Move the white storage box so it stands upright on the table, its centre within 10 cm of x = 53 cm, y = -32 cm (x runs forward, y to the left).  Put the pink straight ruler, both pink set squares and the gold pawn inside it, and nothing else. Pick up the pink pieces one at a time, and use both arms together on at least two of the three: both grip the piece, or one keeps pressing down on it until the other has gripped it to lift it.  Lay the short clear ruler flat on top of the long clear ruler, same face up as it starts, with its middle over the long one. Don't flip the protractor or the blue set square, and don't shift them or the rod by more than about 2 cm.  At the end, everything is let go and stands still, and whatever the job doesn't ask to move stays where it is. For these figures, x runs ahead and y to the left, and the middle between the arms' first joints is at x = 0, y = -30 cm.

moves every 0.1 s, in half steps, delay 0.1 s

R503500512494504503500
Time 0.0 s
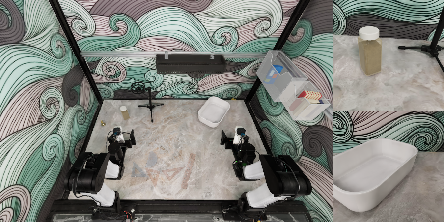C550 R593690376500514599600502500095 L440690375496513599600494505094

R504502524487508507500
R508498545477516514490
R512492563472522519490
R516500567464528521488
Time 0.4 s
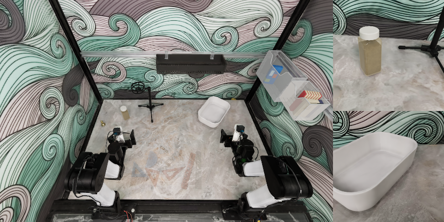C550 R593690380502521598600504497088 L440690375496513599600494505094

R519518561456530522493
R521532554450532523490
R521540552448532523493
R521546550446532523490
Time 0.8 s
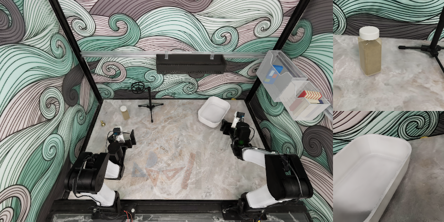C550 R595687393511536593598513483075 L440690375496513599600494505094

R518544547446532523493
R518540545446532523490
R516534543448532523493
R518536541448532523490
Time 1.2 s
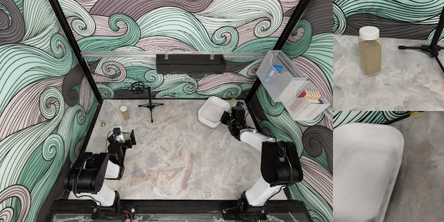C550 R596689405517557580593518467062 L440690375496513599600494505094

R519536536448532523493
R515536515459524516500
R517538507459524514493
R518538500461522514493
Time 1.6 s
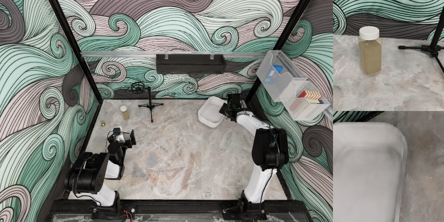C550 R597691414519573566586520453053 L440690375496513599600494505094

R517528515465522513500
R514532505473518510500
R509536493477514508500
R507538489480510506500
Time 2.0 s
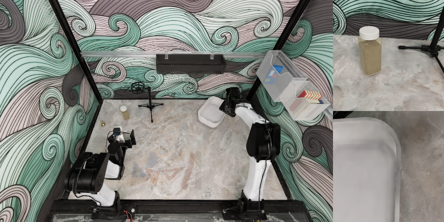C550 R598694418520582554581518444048 L440690375496513599600494505094

R506532495486508505500
R506524501490506505500
R507520505492506505500
R507518509494506503500
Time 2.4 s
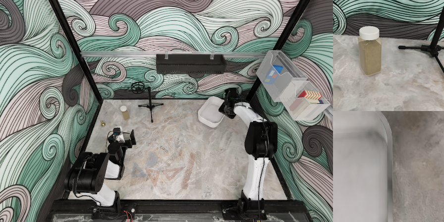C550 R598699417520585548579515440048 L440690375496513599600494505094

R507514505494504503500
R506512501494504503500
R506506499
R506504501
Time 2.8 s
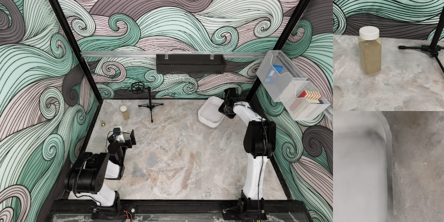C550 R599700418520586547578515439048 L440690375496513599600494505094

R504504502
R504506502
R504504502
R504506502
R504506502
R504506502
R504504502
R504504502
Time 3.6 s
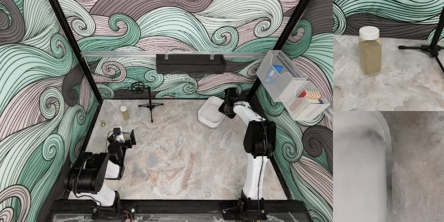C550 R599700418520586546578515439048 L440690375496513599600494505094

R504504502
R504504502
R504504502
R504504502
R504504502
R504504502
R504504502
R504504502
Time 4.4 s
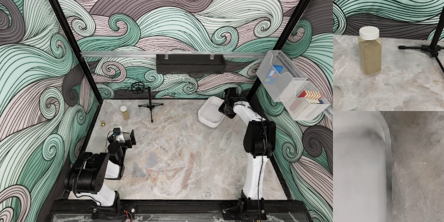C550 R599700418520587546578515439048 L440690375496513599600494505094

R504504500
hold
hold
hold
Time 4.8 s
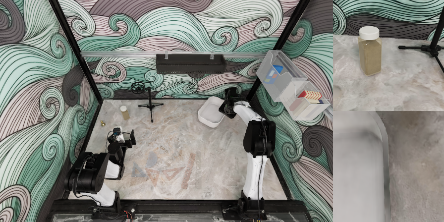C550 R599701418520587545577515438048 L440690375496513599600494505094

hold
R505512508500498500493
R509522515500496500493
R514536523
R515538529
R510526527504494498500
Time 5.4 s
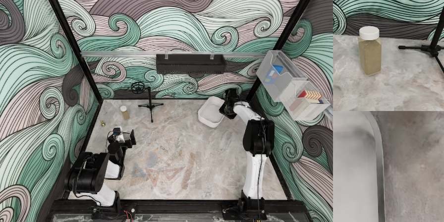C550 R601705419519588543577514437041 L440690375496513599600494505094

R504514528506494497500
R502506528508494497500
R502504528508496497500
R504508524508496497500
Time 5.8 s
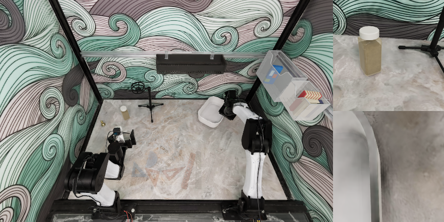C550 R602710421519588543577514438041 L440690375496513599600494505094

R504510522506496497500
R506510520506496499500
R504510520
R504506518
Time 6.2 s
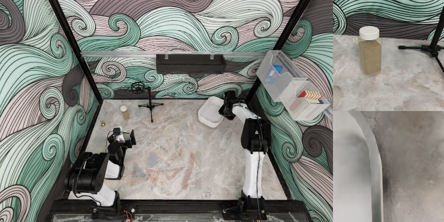C550 R603712423519588544577514438041 L440690375496513599600494505094

R502502518506496497500
R501498516506496497460
R501494514506496497460
R501494514504496498482
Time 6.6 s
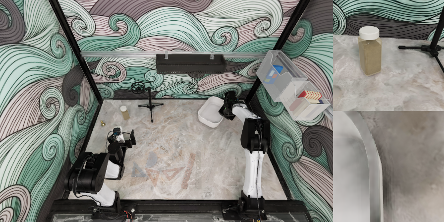C550 R603713424518588544577515439012 L440690375496513599600494505094

R501498508
R501498508
R503498506
R502496504
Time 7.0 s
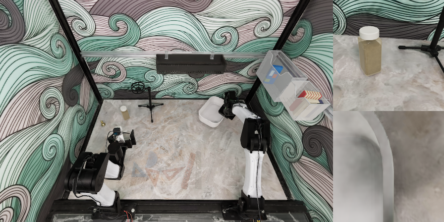C550 R603713425518588545578516439005 L440690375496513599600494505094

R502498504
R502496504
R502498504
R502498504
R502498504
R502496504
R502498504
R502498504
R502498504
R502498504
R502498504
R502498504
R502498504
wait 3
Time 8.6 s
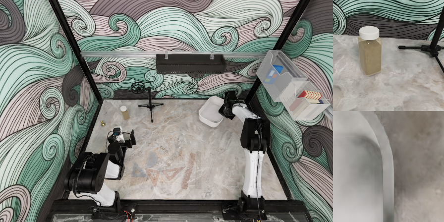C550 R603713425518587545578516440005 L440690375496513599600494505094

hold
R500474500502504498496
R500452498502508498496
R477440486502512498496
R454434476502516502496
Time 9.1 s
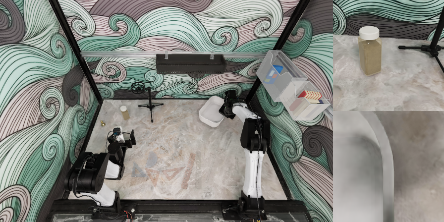C550 R604711425520587544578513439005 L440690375496513599600494505094

R433434470504516504496
R418432463509516505496
R416432457510516505496
R421438451511520507496
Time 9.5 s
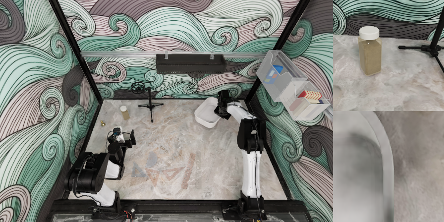C550 R594710420523588540576509436005 L440690375496513599600494505094

R425442452513522507496
R427446452513524507496
R427448452513524507496
R425446452513524507496
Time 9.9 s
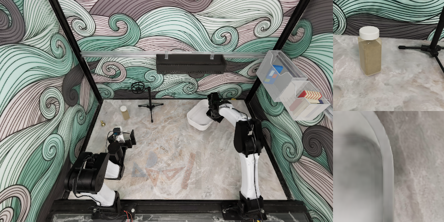C550 R581709413525589539574508433005 L440690375496513599600494505094

R425446450514524505496
R429446450512524505496
R431448448512524505496
R433450448512524505496
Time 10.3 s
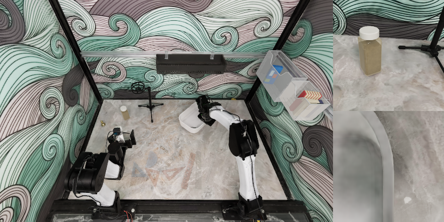C550 R567709407528588538570509429005 L440690375496513599600494505094

R435450450512524505496
R433450450512524505496
R433448450512526505496
R434448454512526505496
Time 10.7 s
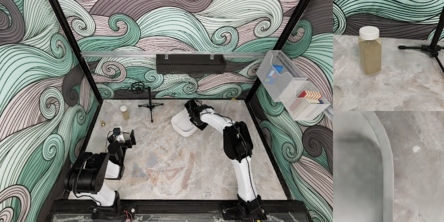C550 R555708399530588537567508426005 L440690375496513599600494505094

R438464459512526505496
R450488460508524503496
R465508463504522500496
R483512471502520498496
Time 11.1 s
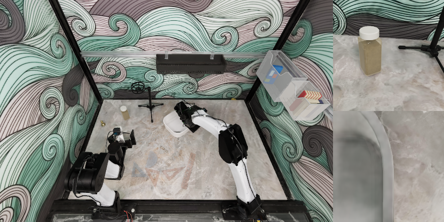C550 R542705394530587539562514423005 L440690375496513599600494505094

R496512482504516500496
R503508492506514499496
R506508495506512499496
R507514493506510499496
